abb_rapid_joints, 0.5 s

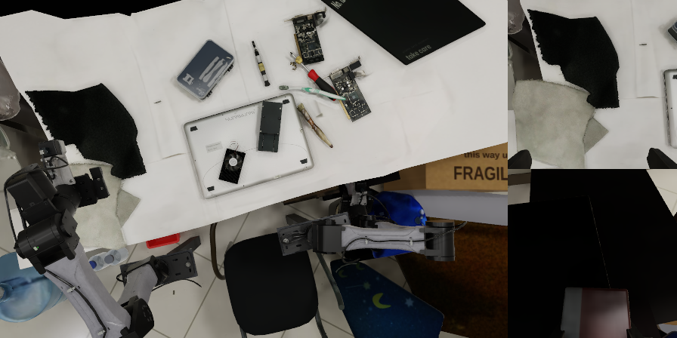R joints -103 160 32 34 -50 -95, 99 -411 121, 76 -14 -63, -18 -98 0, 39. L joints 13 76 99 -84 6 12, 274 281 633, 49 2 -87, 1 -100 -2, 92. Camera 144 -79 1554, 6 -2 -100, -23 -97 0
T_ROB_R: MoveAbsJ [-102.8,159.7,32.3,34.1,-50.5,-95.0], vmax, fine, tool0;
T_ROB_R: g_MoveTo 39.1;
T_ROB_L: MoveAbsJ [13.2,76.0,99.0,-83.6,5.7,11.8], vmax, fine, tool0;
T_ROB_L: g_MoveTo 92.0;

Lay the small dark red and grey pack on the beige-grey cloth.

T_ROB_R: MoveAbsJ [-115.9,127.5,31.6,-11.4,-46.7,-112.9], vmax, fine, tool0;
T_ROB_R: g_MoveTo 28.5;
